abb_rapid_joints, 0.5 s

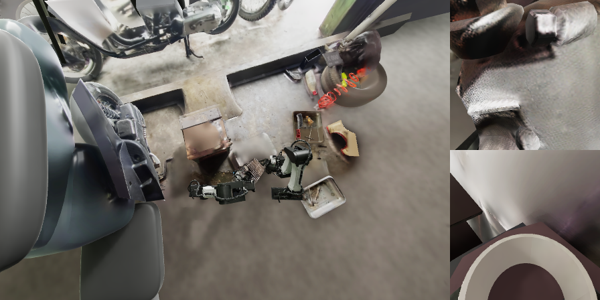R joints 10 139 17 60 -37 59, 215 -150 97, 26 65 -71, -53 -51 -67, 77. L joints -82 119 34 12 -11 -117, 77 -4 112, 24 -27 -93, 57 -74 36, 80. Camera 73 141 1244, 22 1 -98, 3 -100 -1
T_ROB_R: MoveAbsJ [10.1,138.5,16.6,59.8,-36.9,58.7], vmax, fine, tool0;
T_ROB_R: g_MoveTo 77.0;
T_ROB_L: MoveAbsJ [-81.7,118.9,34.1,12.5,-11.3,-117.4], vmax, fine, tool0;
T_ROB_L: g_MoveTo 80.0;

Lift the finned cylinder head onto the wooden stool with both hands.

T_ROB_R: MoveAbsJ [9.9,133.9,14.3,60.7,-40.0,60.8], vmax, fine, tool0;
T_ROB_R: g_MoveTo 35.6;
T_ROB_L: MoveAbsJ [-81.9,116.9,34.4,8.2,-13.9,-117.4], vmax, fine, tool0;
T_ROB_L: g_MoveTo 39.1;
